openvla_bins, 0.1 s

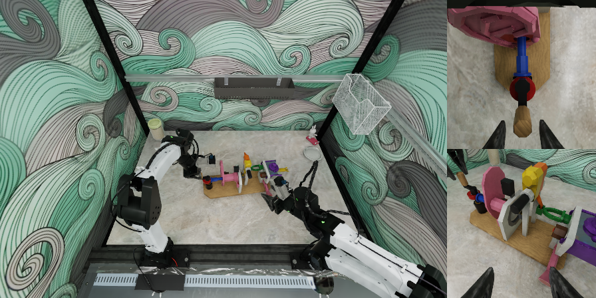R 192 182 776, -56 -26 79, 78 -47 40, 59. L -114 117 847, 34 56 75, 14 76 -63, 38. Camera 861, 0 -65 -76

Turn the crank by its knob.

128 128 128 128 128 128 159 128 128 128 128 128 128 101
